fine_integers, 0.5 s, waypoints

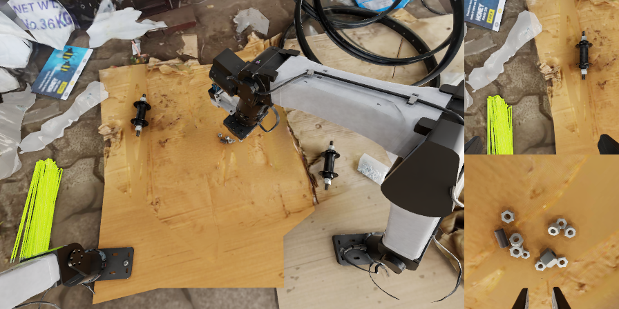R 329 -33 63, 10 11 -99, 70 -71 -1, 21. L 276 409 307, 49 2 -87, 1 -100 -1, 95. Camera 76 7 547, 35 -2 -94, -5 -100 1
32906,-3284,6313,-28450,-11607,-2113,2089,27569,40888,30661,-30222,-21,-7983,9460

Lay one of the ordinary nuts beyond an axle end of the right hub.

34751,2438,5462,-27950,-11539,-3097,2058,27568,40887,30661,-30222,-21,-7982,9460
